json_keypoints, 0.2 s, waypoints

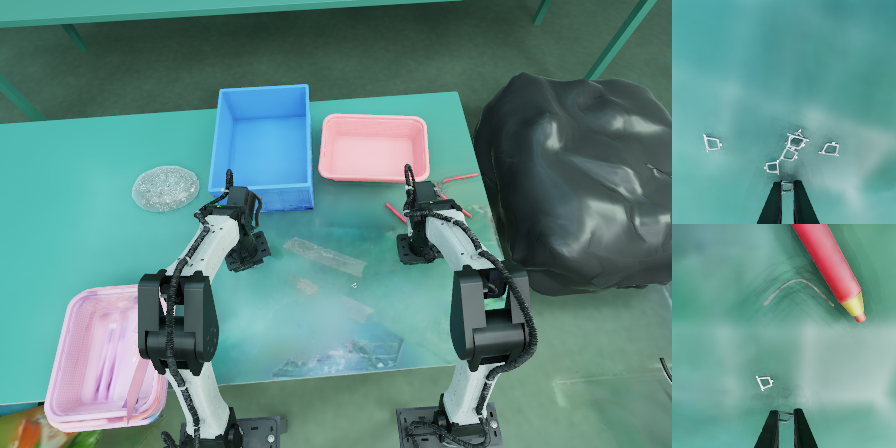R 370 -210 24, 2 0 -100, 3 -100 0, 10. L 387 190 17, 0 0 -100, 34 -94 0, 8. Camera 47 -16 899, 44 -1 -90, -6 -100 -2
{"right": {"points": [366.9, -210.2, 144.0, 369.0, -194.9, 24.0, 370.0, -225.1, 24.0]}, "left": {"points": [386.7, 190.5, 136.7, 391.9, 176.7, 16.8, 382.3, 203.3, 16.7]}}

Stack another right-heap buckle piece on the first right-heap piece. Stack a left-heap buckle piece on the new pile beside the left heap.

{"right": {"points": [361.5, -197.1, 182.6, 369.1, -184.1, 62.7, 373.3, -210.8, 63.2]}, "left": {"points": [388.0, 198.7, 165.4, 398.8, 185.3, 46.0, 390.8, 208.3, 45.2]}}
